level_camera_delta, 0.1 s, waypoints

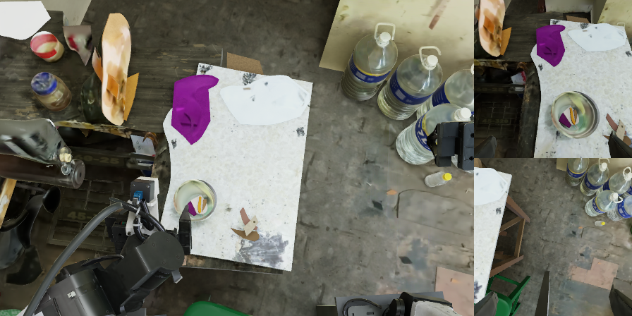R 345 584 241, -1 88 48, 100 -1 4, 92. L -146 698 158, 9 61 79, 99 -2 -10, 92. Camera 915, -1 94 34, 100 1 0

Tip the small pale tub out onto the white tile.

L520550490518491500500
